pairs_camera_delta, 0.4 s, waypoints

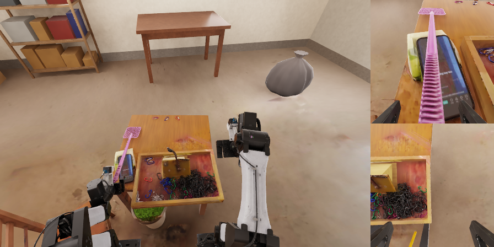R 189 113 690, -3 27 96, 100 -3 3, 95. L -364 289 872, -3 -28 96, 100 -2 2, 73. Camera 876, 0 -70 -72

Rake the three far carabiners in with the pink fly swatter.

L: position x=+0 y=-6 z=+5 rotation rx=+3.8 ry=+0.3 rz=+0.2 grip=-1
